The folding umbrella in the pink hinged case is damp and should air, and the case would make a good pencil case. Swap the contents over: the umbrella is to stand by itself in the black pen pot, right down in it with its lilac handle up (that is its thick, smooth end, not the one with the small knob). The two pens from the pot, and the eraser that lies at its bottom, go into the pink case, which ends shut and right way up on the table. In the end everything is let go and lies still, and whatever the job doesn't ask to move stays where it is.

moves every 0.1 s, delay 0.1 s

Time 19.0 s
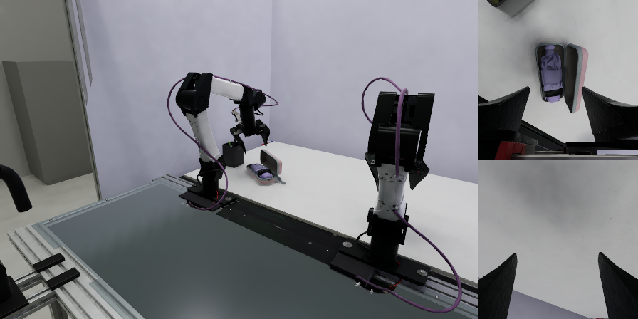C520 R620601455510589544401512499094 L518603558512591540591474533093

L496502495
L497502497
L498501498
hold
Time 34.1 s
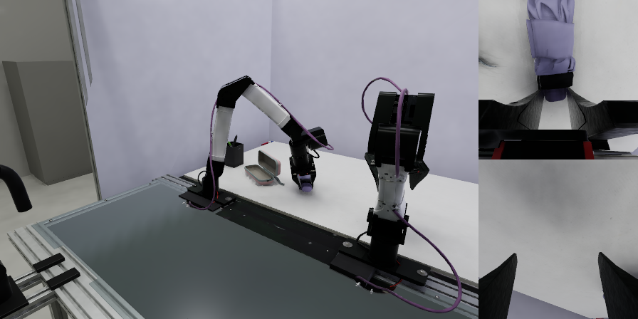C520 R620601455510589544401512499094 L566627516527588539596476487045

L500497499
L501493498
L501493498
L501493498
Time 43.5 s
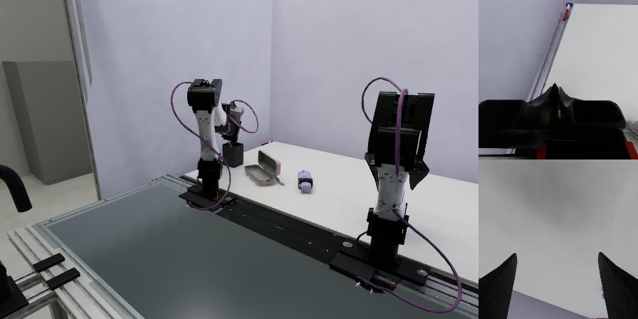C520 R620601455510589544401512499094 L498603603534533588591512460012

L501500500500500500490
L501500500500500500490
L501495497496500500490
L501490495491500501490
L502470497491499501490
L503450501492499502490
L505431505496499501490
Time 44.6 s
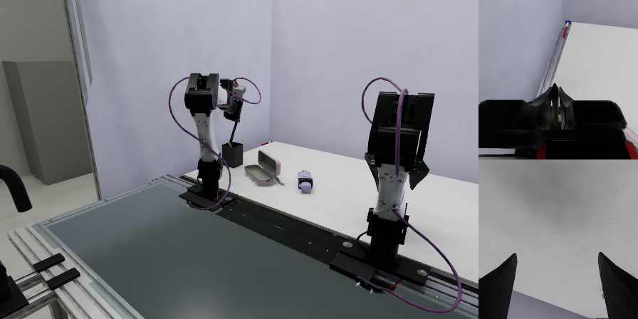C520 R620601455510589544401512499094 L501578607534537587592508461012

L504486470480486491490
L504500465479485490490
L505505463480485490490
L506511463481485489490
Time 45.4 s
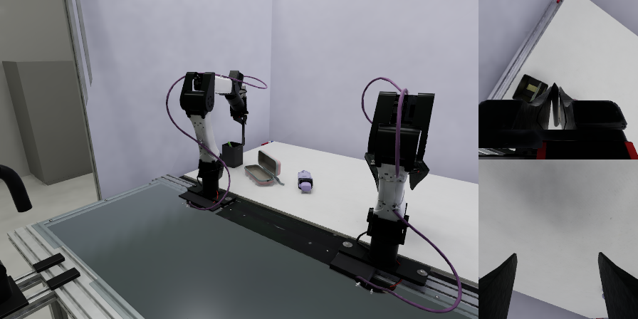C520 R620601455510589544401512499094 L508582591525562575597480484012

L504528470485489493490
L504528470486489494490
L504525472488491494490
L505526470488491494490
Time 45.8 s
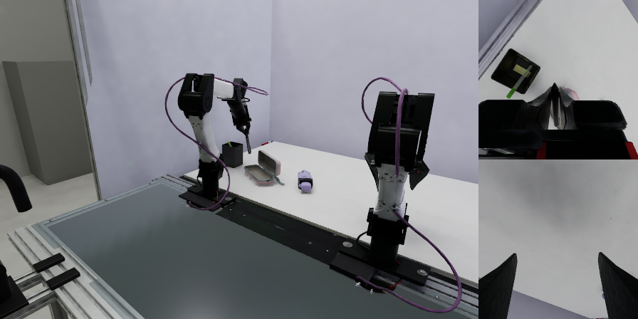C520 R620601455510589544401512499094 L510592582524571566596471497012

L504527471488491494490
L504526473488492495490
L505527472487492495490
L505524474488492495490
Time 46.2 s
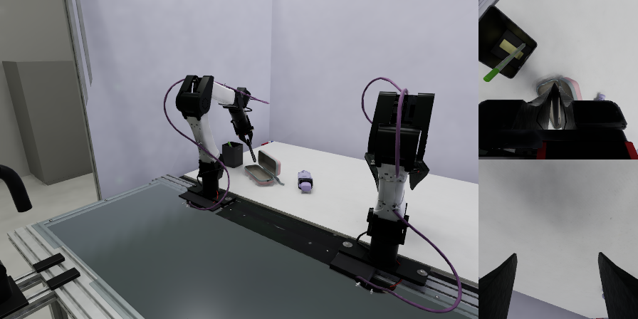C520 R620601455510589544401512499094 L512602574524578558594466507012

L505523474488493495490
L504517479491495496490
L503512483492495497490
L503509484493496497490
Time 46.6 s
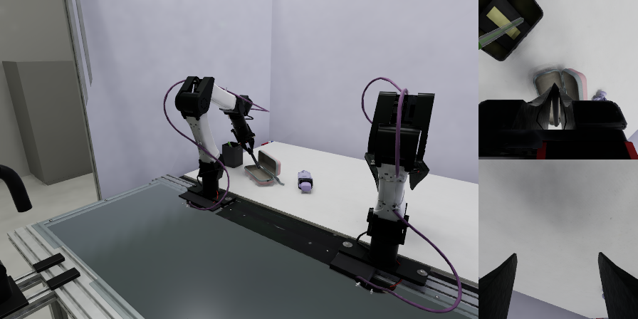C520 R620601455510589544401512499094 L514610567523583551591464518012

L503509485494497498490
L502510485494498498490
L501508487495499499490
L502506489495499499490
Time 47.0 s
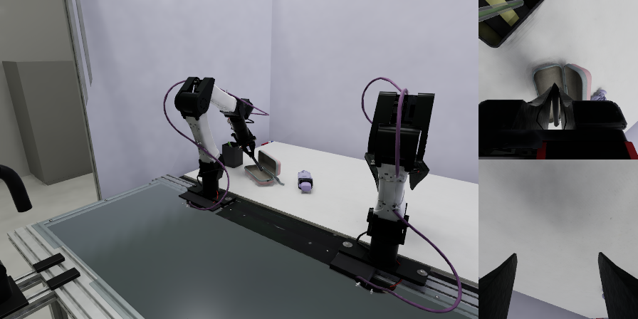C520 R620601455510589544401512499094 L515613564524585547590462523012

L502505489496499499490
L502506489495499499490
L501507489495499499490
L500504492497500500490
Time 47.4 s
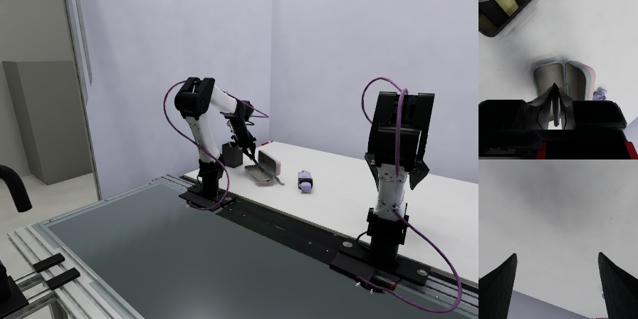C520 R620601455510589544401512499094 L515615562524586544589462526012

L500503493
L500501495
L500501495
L499500496
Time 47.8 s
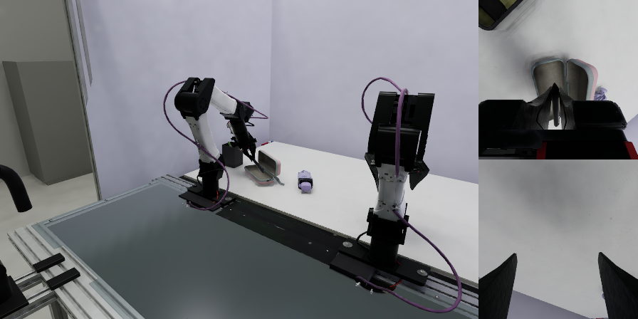C520 R620601455510589544401512499094 L516615561525587543588461527012

L499500496
L499500496
L499500497
L498500497
L498500498
L498500499
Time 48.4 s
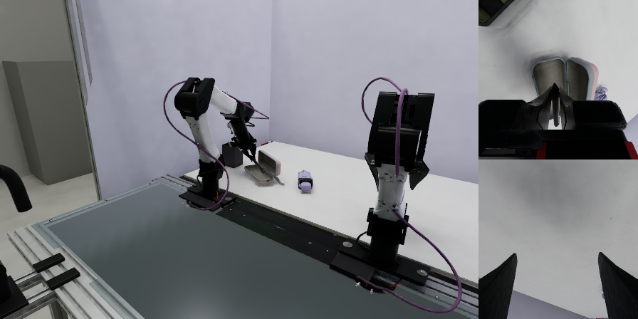C520 R620601455510589544401512499094 L516616560525587542588462527012

hold
hold
hold
hold
hold
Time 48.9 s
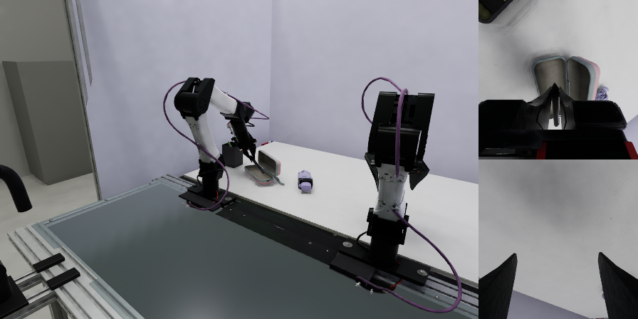C520 R620601455510589544401512499094 L515616560525587542589462527012

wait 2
L503507504501498499490
L506513507502497499490
L508517509502496499490
L508517509502496499490
L508514508502497499490
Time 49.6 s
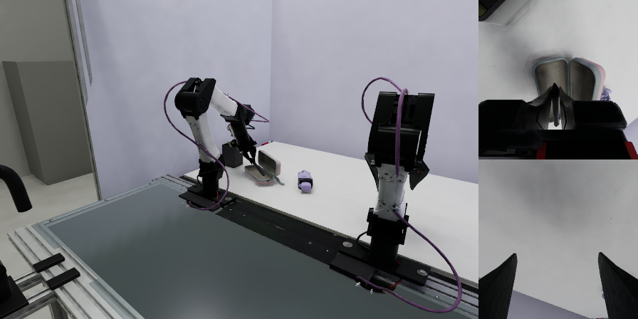C520 R620601455510589544401512499094 L516619560524588542589463528012

L506512507502497499490
L505511506
L505511505
L504511504500498499490
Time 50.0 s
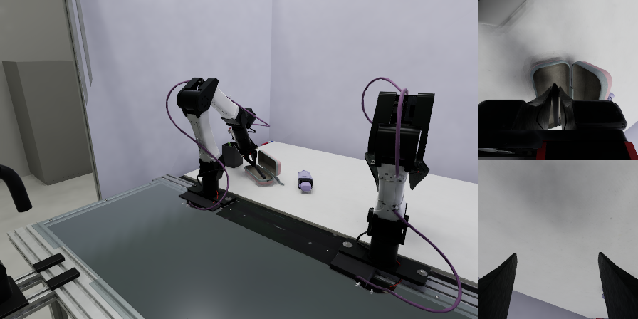C520 R620601455510589544401512499094 L517622561523587542588463528012

L505511504
L504508504
L504506504
L504503504
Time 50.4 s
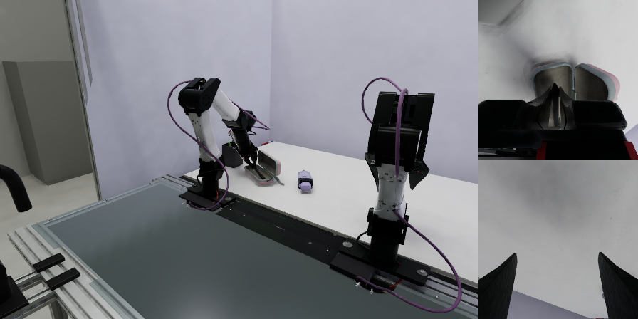C520 R620601455510589544401512499094 L517625561523588542589463528012

L504502504
L503503503
L503503503
L502503502
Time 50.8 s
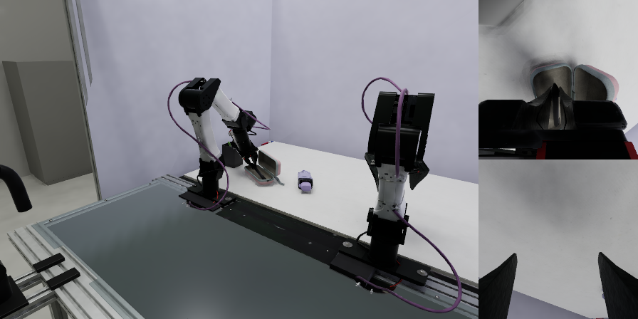C520 R620601455510589544401512499094 L517625561523587543588463528012

L502502501
hold
hold
hold
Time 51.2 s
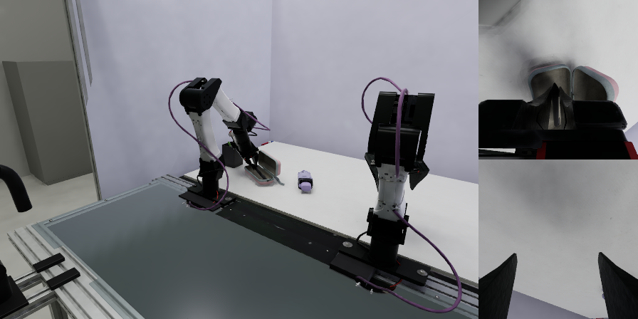C520 R620601455510589544401512499094 L518626561524587543588462529012

hold
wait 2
L499500500500500501515
L499500500500500501515
L499500499500500501514
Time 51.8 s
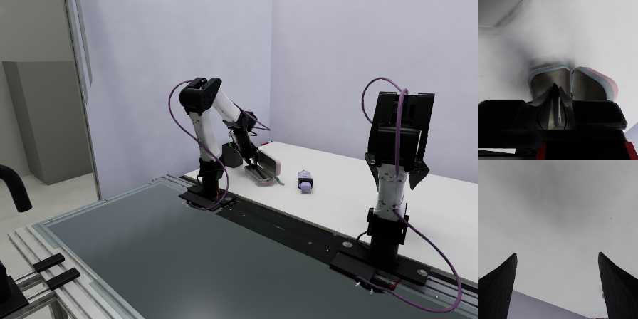C520 R620601455510589544401512499094 L518626562524587543588462530018

hold
hold
hold
hold
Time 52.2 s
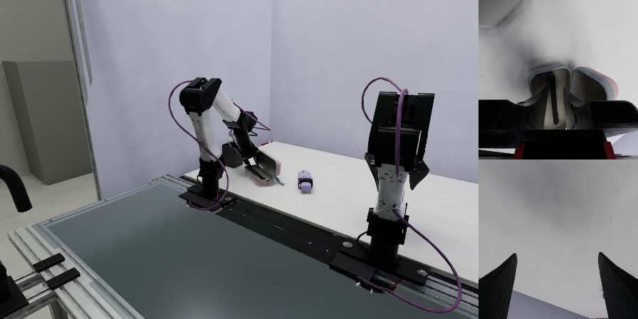C520 R620601455510589544401512499094 L518626562523587543588462529026

L492489492496502502500
L485479483493503505500
L484466486494507507500
L487454493498512507500
L488457500499518510500
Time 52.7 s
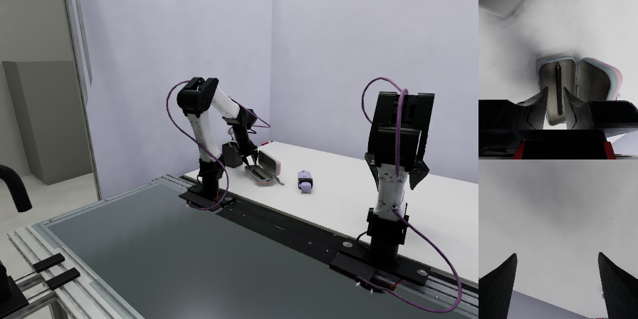C520 R620601455510589544401512499094 L515621559520590539590468529026

L487464500497522514500
L487471499495525516500
L487475500495526517500
L485479501495526517500
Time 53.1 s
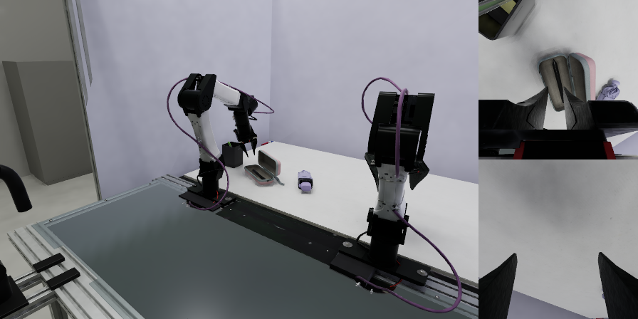C520 R620601455510589544401512499094 L513609561517592536597478512026

L484481502495525517500
L483482504496525518500
L483483505497524518500
L482485506497525518500
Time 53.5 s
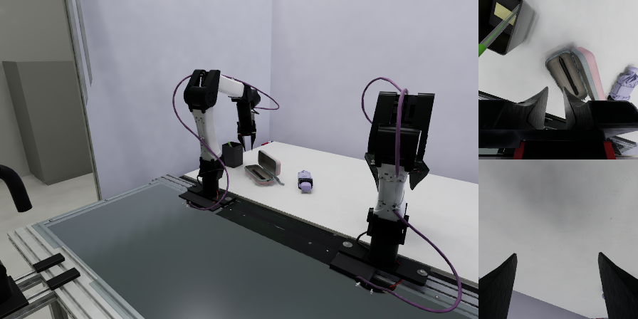C520 R620601455510589544401512499094 L511603564510595530599493490026

L483486506497525518500
L483487507497525518500
L483488507497525518500
L483489508497525518500
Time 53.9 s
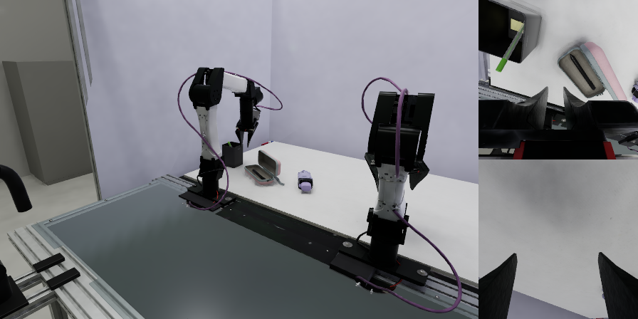C520 R620601455510589544401512499094 L508600567501597526595508469026

L484490508497525518500
L485491508497525518500
L485491508497525518500
L485490509497525518500
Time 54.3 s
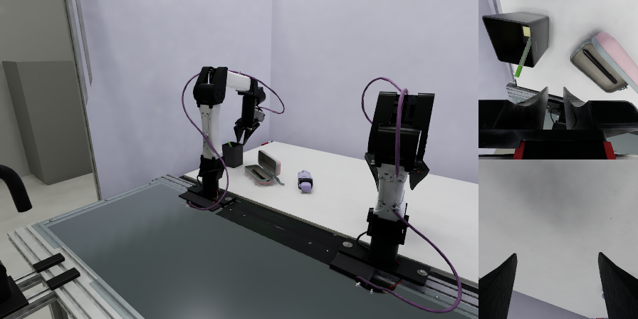C520 R620601455510589544401512499094 L505599569492597524585519451026

L485490510497525518500
L485490510497525518500
L485490510497525518500
L485490510497525518500
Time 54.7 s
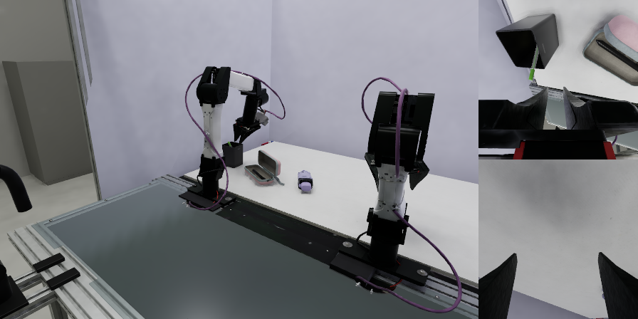C520 R620601455510589544401512499094 L502597573481595525566531431026

L487489510497524518500
L489490508498519514500
L490490508498518513500
L490489507498517513500
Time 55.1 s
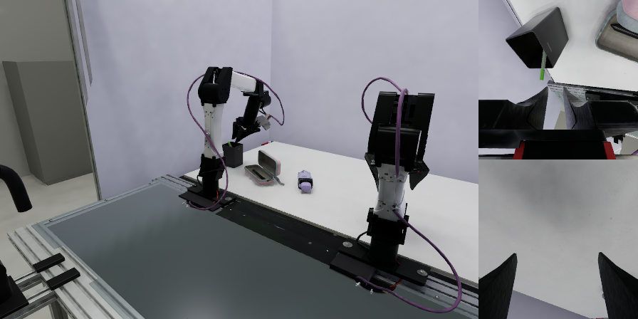C520 R620601455510589544401512499094 L499596575473592527546537419026

L491490506498515512500
L492491505497516512500
L492491504497516513500
L493493503497512510500
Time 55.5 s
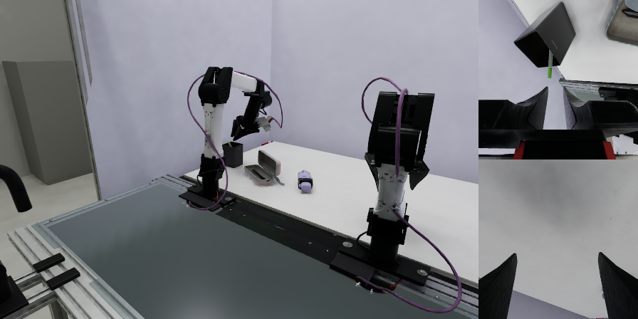C520 R620601455510589544401512499094 L498595577469590531530540414026

L494495501497508508500
L494497500497504505500
L495497499497503504500
L496498499498502503500
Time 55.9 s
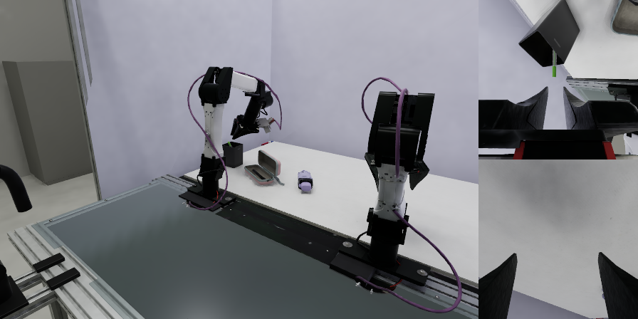C520 R620601455510589544401512499094 L498594578467589533522541411026

L496497499498501503500
L497498499498501502500
L497498499
L499497500
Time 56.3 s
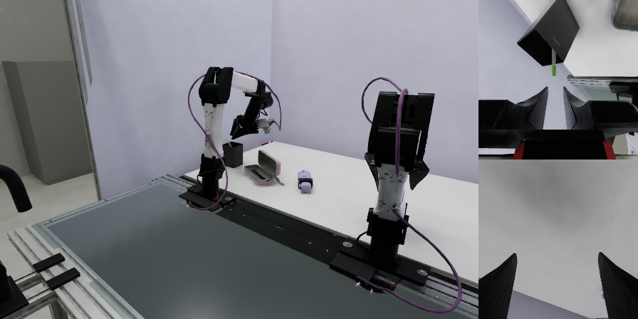C520 R620601455510589544401512499094 L497594578466588532520540410026

L500497501
L501497502
hold
hold
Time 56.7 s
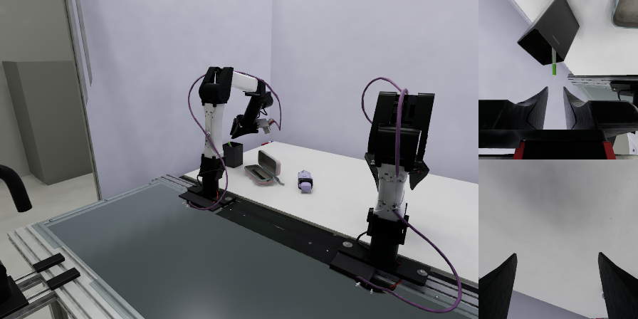C520 R620601455510589544401512499094 L497593578465588531519539410026

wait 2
L497510506500499500500
L495517510500498500500
L493523513
L494524511500498501500
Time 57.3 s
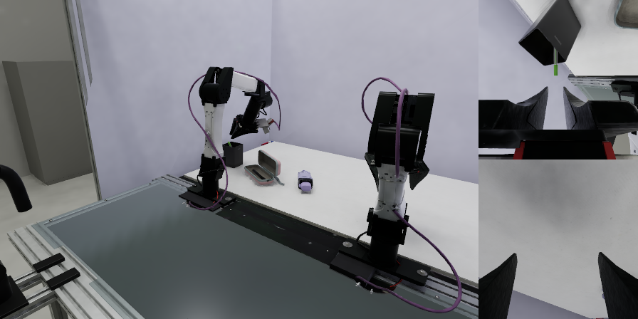C520 R620601455510589544401512499094 L496594579465588531520540410026

L494524508
L495520506500499500500
L494519504
L494518503499499501500
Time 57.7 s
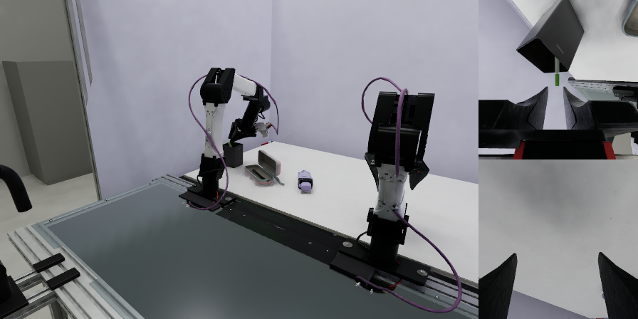C520 R620601455510589544401512499094 L495599581464588531521539410026

L494518502
L495518502
L494517502
L494516501
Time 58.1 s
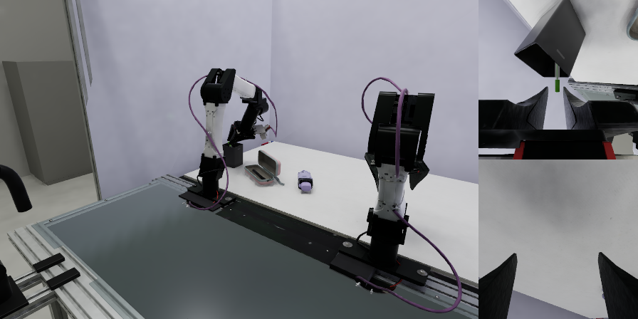C520 R620601455510589544401512499094 L494602582464588530521539410026

L496513500
L497511500
L498509499
L497509499
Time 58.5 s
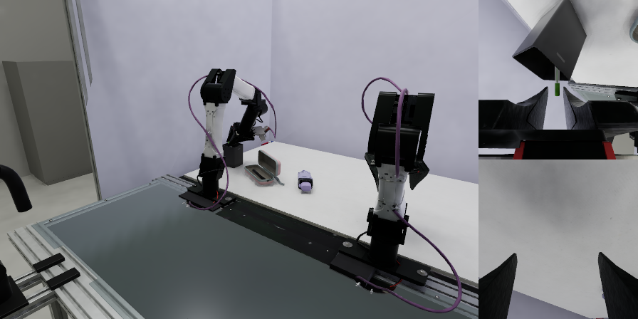C520 R620601455510589544401512499094 L493603583464588530521539410026

L497509498
L497509498
L497507498
L498504500
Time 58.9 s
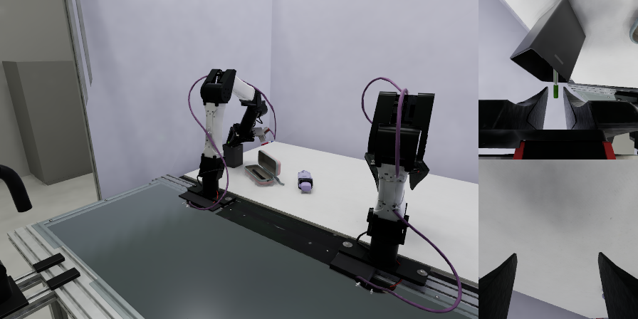C520 R620601455510589544401512499094 L493604582464588530521539410026

hold
hold
hold
hold
